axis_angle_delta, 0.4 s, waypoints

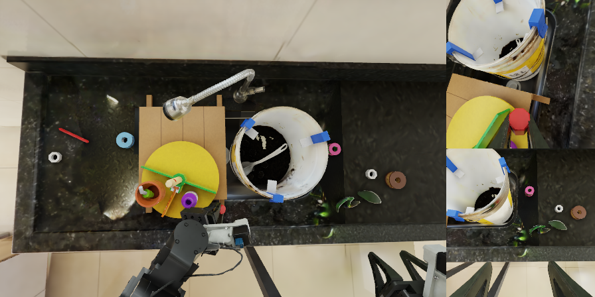R 268 -381 261, 57 0 -82, 0 -100 0, 69. L 353 -31 163, 39 -52 -76, -92 -24 -31, 20. Camera 459 -10 692, 8 -7 -99, -1 -100 6

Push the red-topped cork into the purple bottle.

right position: 0.0 0.0 0.0; rotation: -0.10 0.64 -0.76 0.1; gripper: 6.8
left position: 0.3 3.1 4.6; rotation: -0.92 -0.09 0.39 21.6; gripper: 0.0
